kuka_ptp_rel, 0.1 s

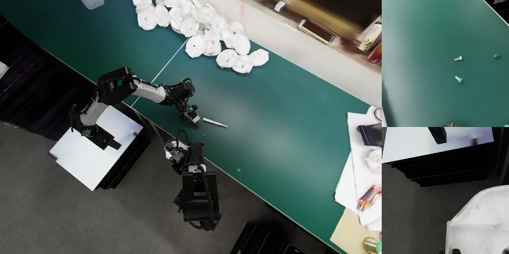R joints 37 93 17 8 -43 -37, 109 -84 -17, -19 70 -69, 96 -1 -28, 5. L joints -36 135 77 8 56 50, 316 -97 12, -20 -88 -42, -96 26 -10, 2. Camera 52 -244 970, 24 17 -96, 57 -82 -1

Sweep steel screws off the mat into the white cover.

R: GRIP(0.0)
L: PTP_REL {A1 -0.47, A2 -0.73, A3 -1.56, A4 1.37, A5 -0.42, A6 -0.78}
L: GRIP(1.4)
